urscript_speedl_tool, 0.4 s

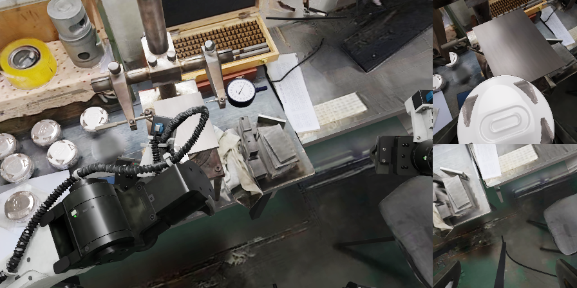R 361 614 269, -2 89 45, 100 3 -1, 94. L -83 555 213, 5 71 70, 99 7 -14, 83. Camera 924, 1 91 43, 100 -1 0

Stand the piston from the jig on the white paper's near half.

speedl(in_tool([0.000, 0.000, 0.000, 0.00, 0.00, 0.00]), a=5) # right
rq_move(0) # right
speedl(in_tool([-0.142, -0.169, -0.075, -0.60, 0.02, 0.51]), a=5) # left
rq_move(111) # left
